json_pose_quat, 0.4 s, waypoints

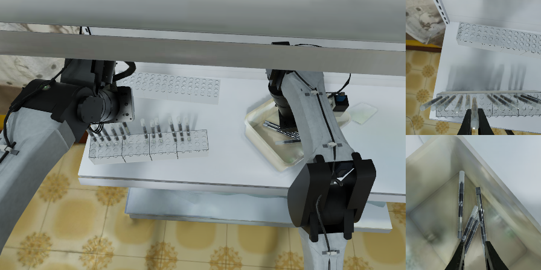R 491 -242 78, 3 -45 -89, -100 -1 -3, 25. L 447 188 194, 55 8 -83, 14 -99 0, 9. Camera 120 -18 711, 46 3 -89, 6 -100 0
{"right": {"position": [0.491, -0.242, 0.078], "rotation": [0.153, 0.688, -0.687, 0.178], "gripper": 0.025}, "left": {"position": [0.447, 0.188, 0.194], "rotation": [0.022, -0.956, -0.065, -0.287], "gripper": 0.009}}

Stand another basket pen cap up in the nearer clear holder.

{"right": {"position": [0.486, -0.261, 0.057], "rotation": [0.165, 0.713, -0.658, 0.175], "gripper": 0.026}, "left": {"position": [0.450, 0.188, 0.176], "rotation": [0.025, -0.961, -0.068, -0.267], "gripper": 0.000}}
